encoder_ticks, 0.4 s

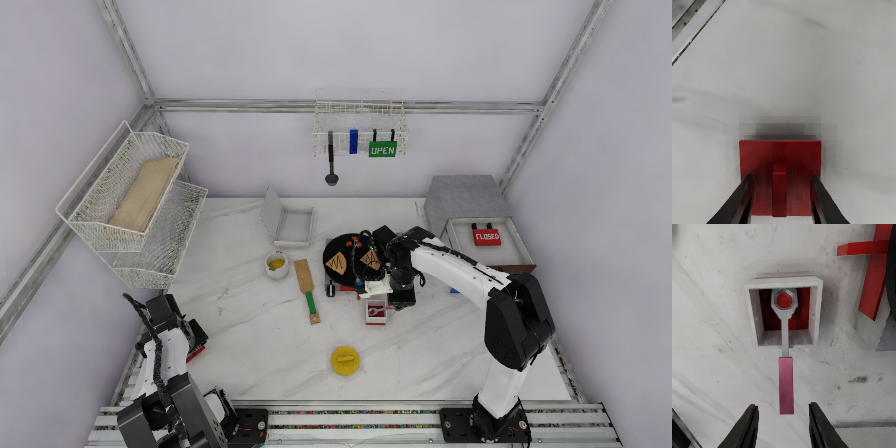R joints 34 105 84 -72 3 -53, 273 -122 101, -2 -7 -100, 100 -5 -2, 37. L joints 34 64 28 -34 -4 -11, 179 434 32, 24 24 -94, 71 -71 0, 37. Camera -126 54 890, 65 -1 -76, 0 -100 1
2439,3247,3006,1229,2077,1450,37,2433,2775,2366,1656,2005,1921,37

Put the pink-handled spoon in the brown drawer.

2437,3255,2958,1290,2076,1447,38,2433,2775,2366,1656,2005,1921,36
